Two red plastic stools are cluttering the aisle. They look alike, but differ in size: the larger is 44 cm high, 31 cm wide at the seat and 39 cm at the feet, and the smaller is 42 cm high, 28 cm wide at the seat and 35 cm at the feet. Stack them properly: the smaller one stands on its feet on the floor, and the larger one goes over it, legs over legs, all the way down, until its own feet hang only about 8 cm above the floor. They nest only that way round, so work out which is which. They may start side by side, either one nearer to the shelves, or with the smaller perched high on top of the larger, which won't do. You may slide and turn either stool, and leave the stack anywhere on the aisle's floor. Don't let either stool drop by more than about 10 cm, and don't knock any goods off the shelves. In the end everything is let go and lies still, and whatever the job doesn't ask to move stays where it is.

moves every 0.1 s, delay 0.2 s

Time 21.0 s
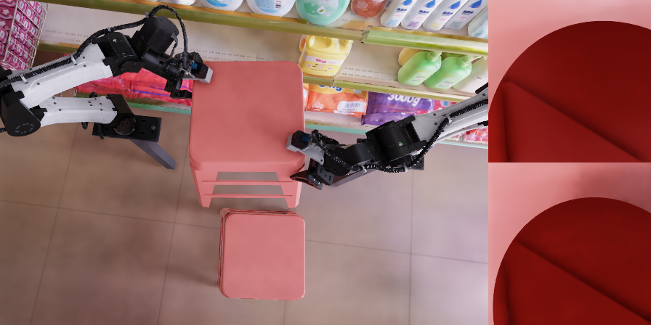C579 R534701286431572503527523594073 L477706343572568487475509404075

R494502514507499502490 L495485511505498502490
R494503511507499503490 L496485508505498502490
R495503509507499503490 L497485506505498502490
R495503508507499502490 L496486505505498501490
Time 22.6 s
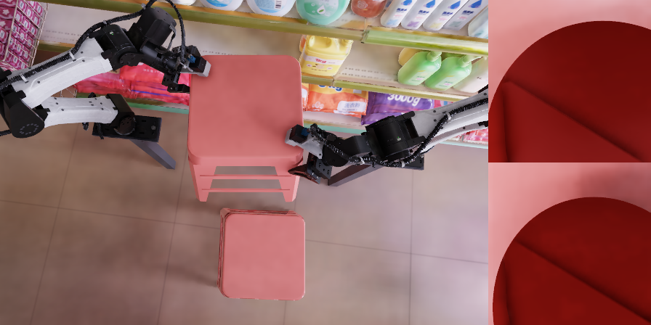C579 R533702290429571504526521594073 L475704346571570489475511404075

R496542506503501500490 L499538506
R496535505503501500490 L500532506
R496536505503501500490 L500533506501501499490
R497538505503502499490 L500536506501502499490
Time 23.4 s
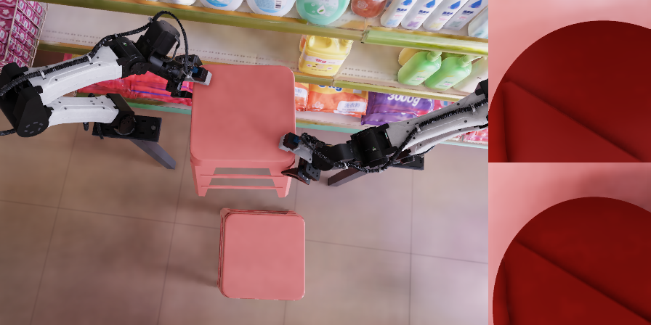C579 R531722292428569507527518595073 L474722349569571491474514405075

R499536503502501499490 L500536504
R499539502 L500538505501501499490
R499535502 L499535504
R499536501501501500490 L499536503
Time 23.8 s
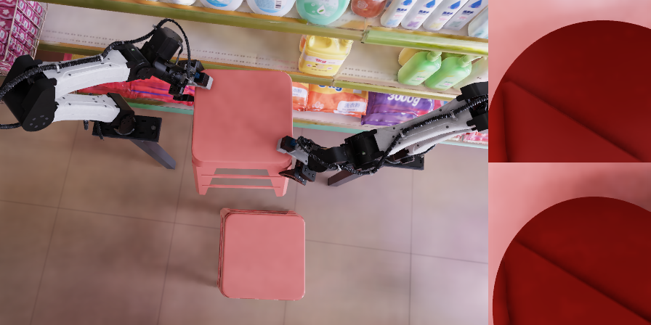C579 R530734293428569509528517595072 L474733351569572491473515405075

R499538501 L499539502500501499490
R499535500 L498537500
R499536500500501500490 L499538501
R499538500 L498539500500501498490
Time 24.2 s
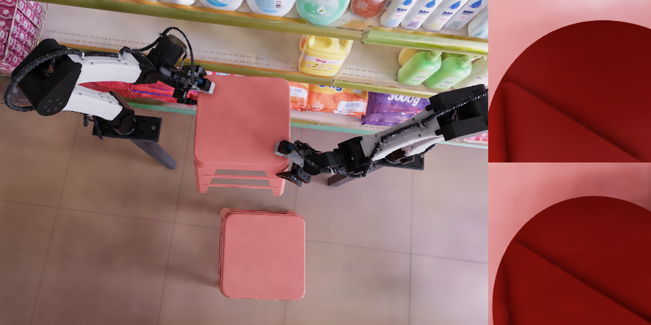C579 R530746294429569510529517594072 L475744353569572490471515405075

R499535500 L497538499
R498537500 L497538499
R498538499501501500490 L496539499500500498490
R498536499 L496537498
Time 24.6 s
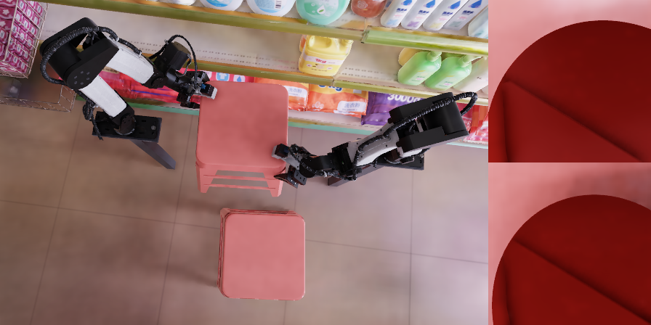C579 R530757295429570511531517594072 L475756354568572490470515406075

R497537499 L496537498500500499490
R497538500 L495538498
R496537499501501501490 L494536498500501499490
R496537499 L494537498
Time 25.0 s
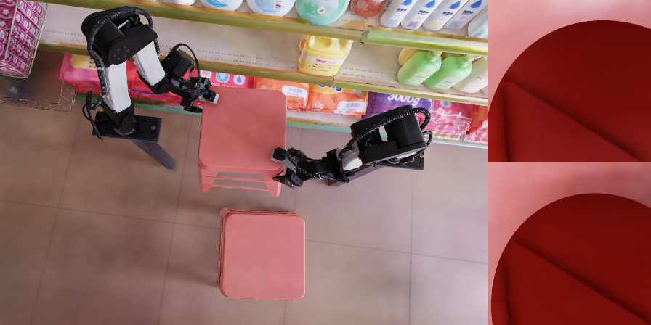C579 R530771295430570512532516593072 L476769355568572489469515406075

R495538499 L493537497
R495534498500501502490 L493533495
R494535498 L492534494499501500490
R493536497500500503490 L491535495
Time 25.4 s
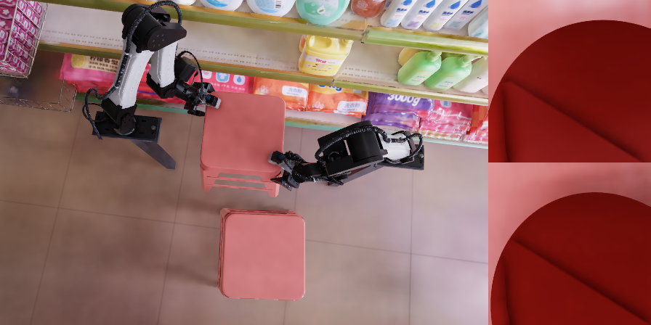C579 R529784296431571513533515593072 L477782357569572488467516407075

R493531497499500503490 L490531494
R494532497499500503490 L490532492
R492532496499500504490 L490533492
R492528495499500504490 L490528492498500501490
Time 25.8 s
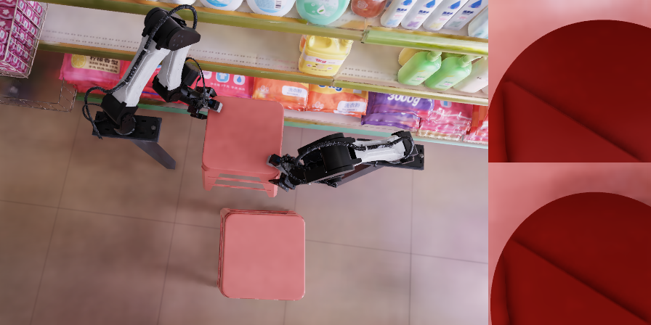C579 R529796297431571515535515593072 L477794358569572488466517408075

R493529495499500504490 L490529491
R493531495499500504490 L491531490
R494525494498500504490 L491526489
R495524493498499504490 L491525488497499501490
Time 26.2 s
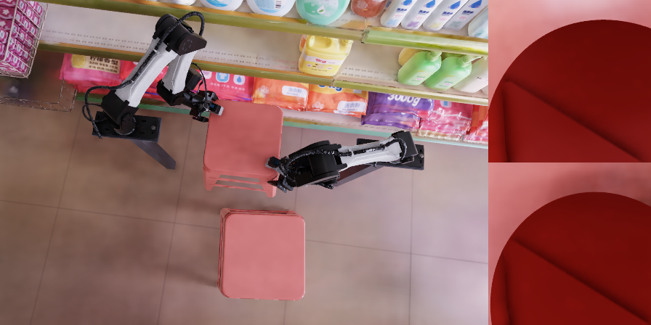C579 R529808297431571516536514592072 L478806360569572488465518408075

R496524493498499504490 L492526488497499501490
R497529492498499504490 L493530487497499501490
R498528492498499504490 L493529486497499501490
R498523492498500505490 L493524485497499502490
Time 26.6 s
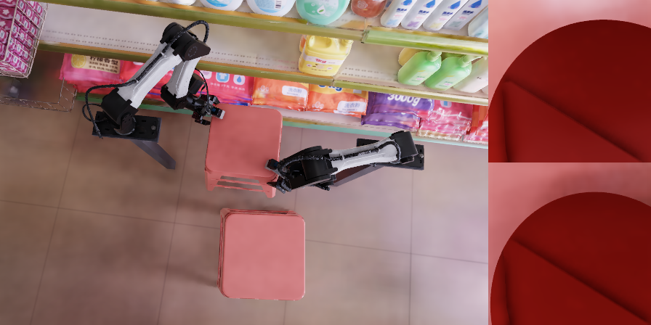C579 R530819298432571516536514592072 L478817360569571487465518408075

R497520492498500505490 L492520485497499502490
R497512492498500505490 L491512484497499502490
R496509491498500504490 L491510484497499501490
R496507492498500504490 L491509484497499501490
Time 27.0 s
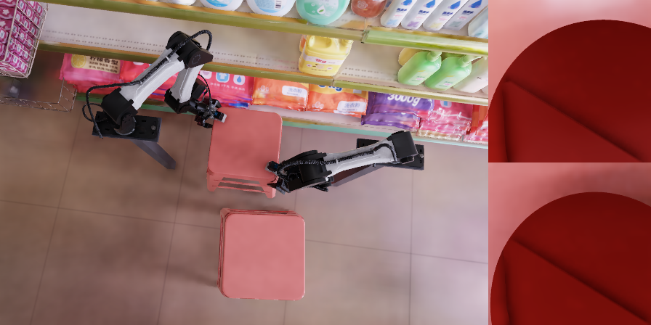C579 R530827298431571516536514592072 L479825360569572488465518408075

R496508492498500504490 L491510484497499501490
R496505492498500504490 L490506485497499501490
R495504492498500505490 L490505485497499502490
R495504492498500505490 L490505485497499502490
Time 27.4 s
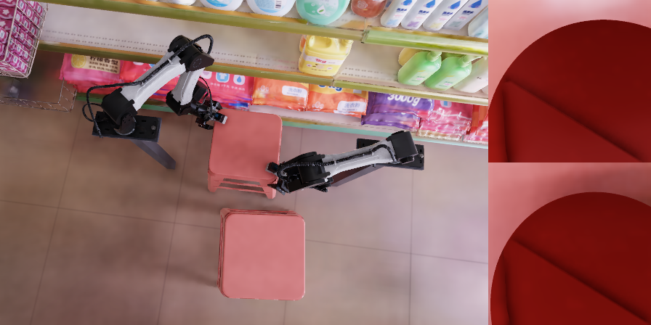C579 R531831298431571516536514592072 L480828360569571488465518408075

R495505492498500505490 L490507485497499501490
R496505492498500504490 L491507485497499501490
R495504492498500504490 L491505485497499501490
R497504494499500503490 L490503485
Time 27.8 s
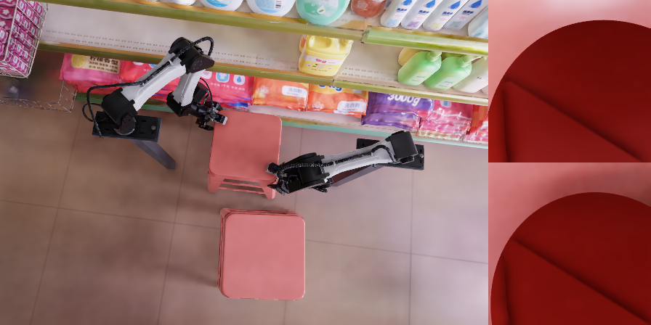C579 R531832297431571515536515592072 L480830359569572487465517408075

R498503494500500503490 L490502486
R498503494 L490501487
R498504495 L490501486
R497503495500500503490 L490502486
R498503495 L491501488
R498503495 L492500489
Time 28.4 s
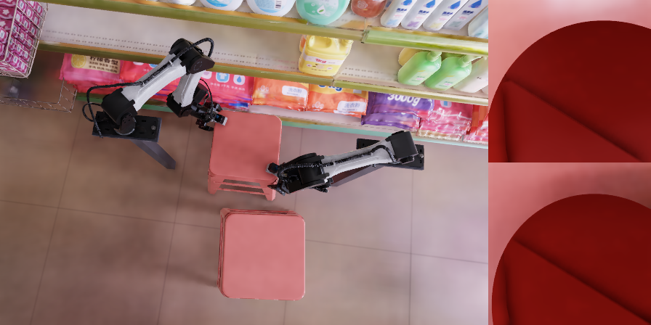C579 R531833297431570515535516592072 L479831359569572487466516407074

R498503495 L492500489
R498503496 L492500489
R498503496 L492500490
R498503496 L493500490
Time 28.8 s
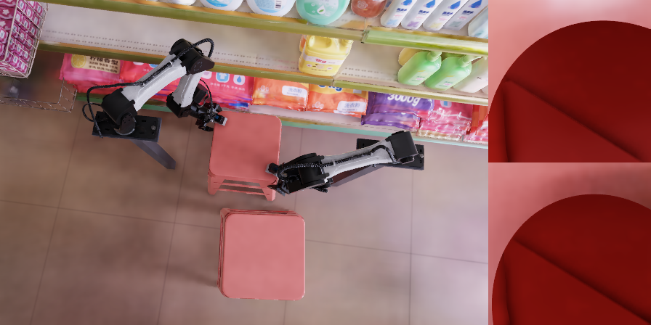C579 R531833297430570514535516592072 L479831358569572487466516407074

R498503496 L492500490
R498503496500501503490 L493500491
R499503497500502503490 L495500493
R499503497500502503490 L496500494
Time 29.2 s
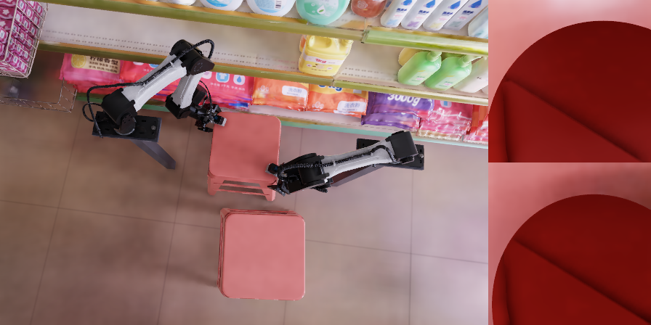C579 R531833296430570514534516593072 L478831357569572488467516407074

R499503498500502503490 L497500495
R499503498500502503490 L497501495
R499503498500502503490 L497501496
R499503498500502503490 L497501496
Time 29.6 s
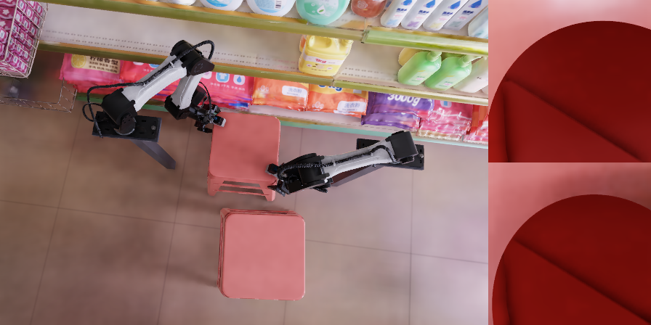C579 R531833296430570513534516593072 L478831357569572488467516407074

R499503498500502503522 L497501496499501501520
R499503498500502503522 L497501496499501501520
R499503498500503503520 L498501496499501501518
R500503498500503503500 L503501506
R499503498500503503500 L503501507
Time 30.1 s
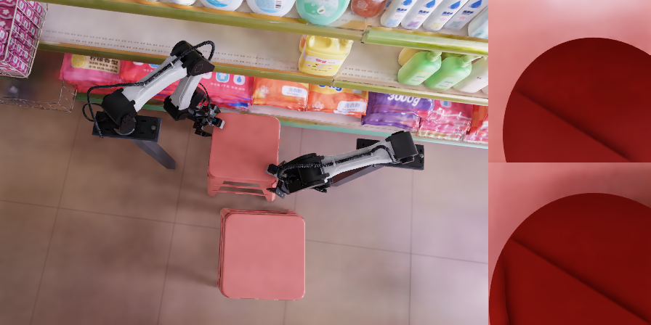C579 R531833296430570514533515593093 L476831355568572485466513407093

R499503498500503503500 L504501507
R510501496499503499500 L494498508503500502500
R520498495499503496500 L483496510503500506500
R525479493498503494500 L476476510503499508500
R530461492497503493500 L473457511502498510500
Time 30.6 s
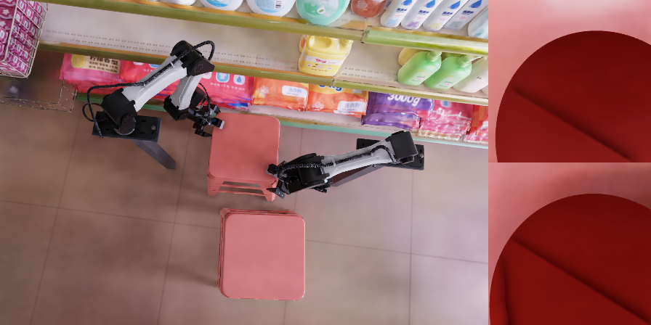C579 R532833296431571514533515593093 L475831354567573485464515408093

R516440483497504499500 L482445516504497508500
R482421469495506512500 L491445521505496506500
R455431466494506522500 L496466522506496504500
R450451476494507524500 L497484519505496504500
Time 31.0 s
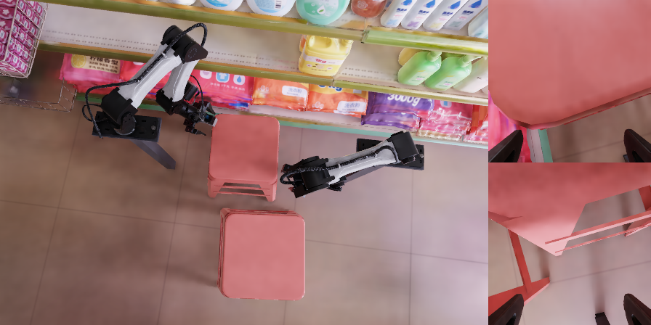C579 R554826295454588513533503594093 L469816354561577483463510408093

R466461482497509521500 L494492515504495506500
R479457478499509519500 L492488513504493508500
R482447468499508520500 L493481516505492508500
R470450469497508523500 L497484519505493506500
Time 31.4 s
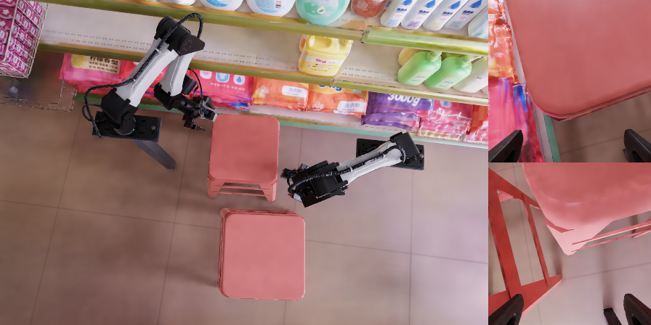C579 R554819289454588512533505594093 L467811355559579484463509408093

R468452467496510524500 L501486514504492507500
R475455467496510523500 L504487505503493509500
R482452461497509522500 L505484498502492510500
R478457465495508522500 L504487503503492508500
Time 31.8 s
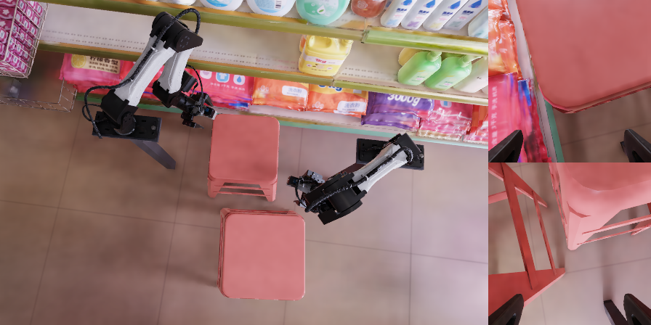C579 R557811281452587513531503595093 L468807355556582486464508407093

R475460461494509522500 L509489500503491508500
R476464458493509522500 L514491493503491508500
R478463448493507522500 L520488483503493509500
R474466451491506522500 L515490493504492506500
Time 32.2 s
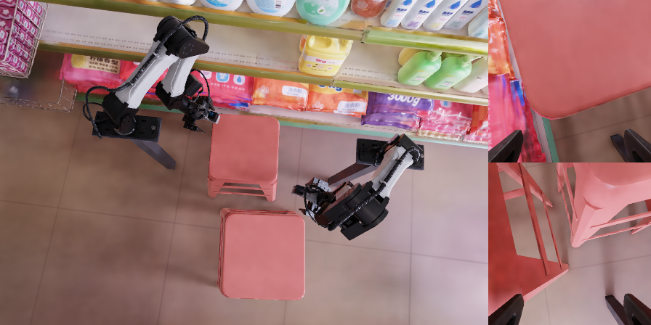C579 R561806275451586516531500595093 L470804348550585484462505408093

R470467449489507522500 L515491495504489505500
R471470449490508522500 L515493493505488504500
R473470442489506521500 L521492483505491504500
R472469444488505522500 L520491491505491502500
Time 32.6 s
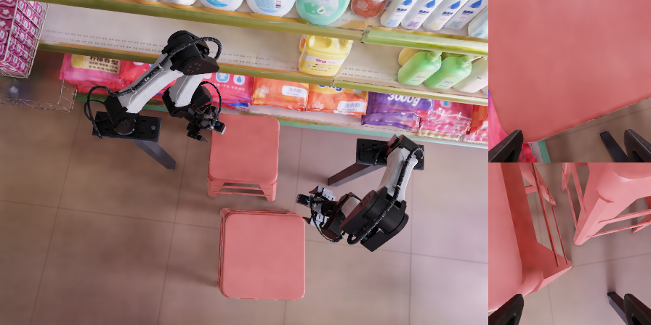C579 R562804266449585517530499595093 L474803339543588482460500408093

R473469445488505521500 L522491493506489500500
R473470445488506520500 L523492492506488499500
R474470436487505520500 L526491482507490498500
R474470443487504520500 L526490490506491496500
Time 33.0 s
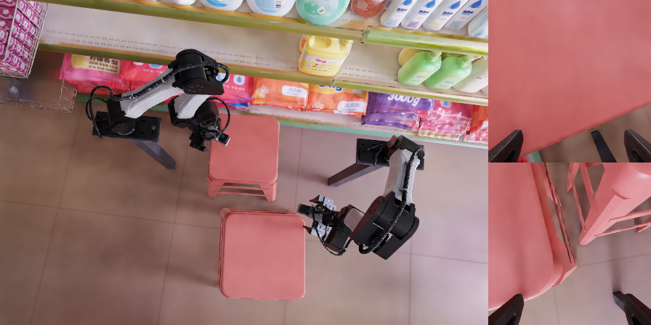C579 R562803257448584517530500595093 L476803328538591481458499409093

R476470445487504519500 L529489492506489494500
R478471445488504519500 L529489489506488493500
R478471436487504519500 L531489479506489493500
R478471441486503519500 L530488485505490492500
